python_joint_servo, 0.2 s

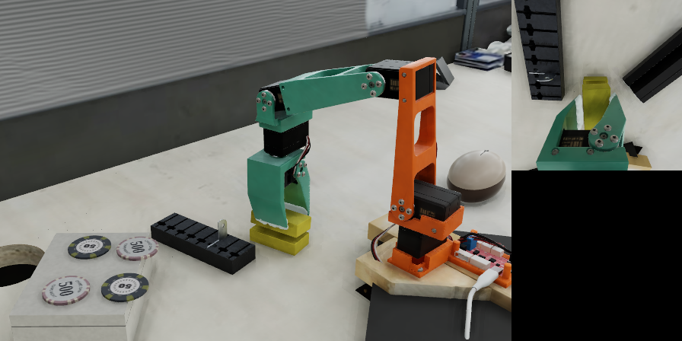R joints 27 -1 13 72 -75, 137 -70 38, -2 -1 -100, -35 -94 2, 28. Camera 20 499 352, 22 -88 -42, -97 -24 -1
arm.servo_j([0.479, -0.020, 0.234, 1.265, -1.301])
arm.gripper.move(0.028)

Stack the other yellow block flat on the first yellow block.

arm.servo_j([0.466, -0.004, 0.230, 1.258, -1.314])
arm.gripper.move(0.000)
